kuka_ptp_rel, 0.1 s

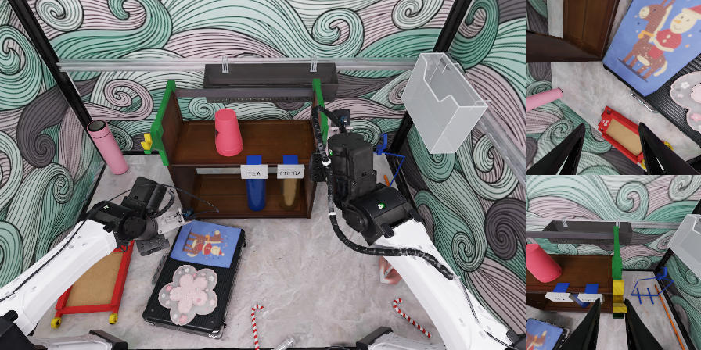R joints 28 70 80 -32 25 9, 356 -198 405, 95 1 -33, 1 -100 1, 33. L joints -22 75 61 -53 -14 50, 288 232 176, 45 9 -89, -83 -34 -45, 70. Camera -127 -54 880, 65 0 -76, -1 -100 -1

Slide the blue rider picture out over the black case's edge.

R: PTP_REL {A1 0.15, A2 -0.70, A3 -0.52, A4 -0.03, A5 -0.24, A6 0.65}
R: GRIP(33.4)
L: PTP_REL {A1 -0.38, A2 4.49, A3 2.57, A4 -3.62, A5 0.52, A6 4.79}
